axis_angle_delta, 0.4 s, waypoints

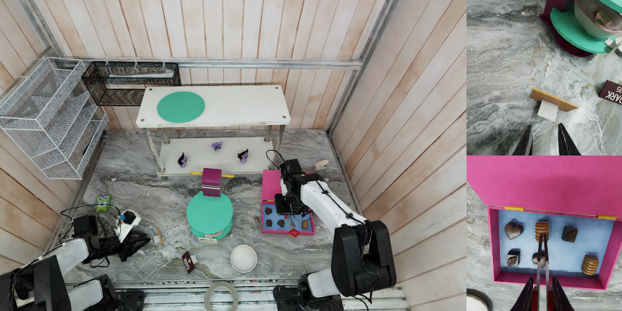R 270 -265 87, 16 0 -99, 2 -100 0, 20. L 194 232 47, 41 -72 -56, -73 -63 28, 24. Camera -118 -57 882, 63 -2 -78, -2 -100 1

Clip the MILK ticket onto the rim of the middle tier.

right position: 0.0 0.0 0.0; gripper: 1.3
left position: 0.6 0.1 0.8; rotation: 0.25 0.61 0.75 16.1; gripper: 2.4
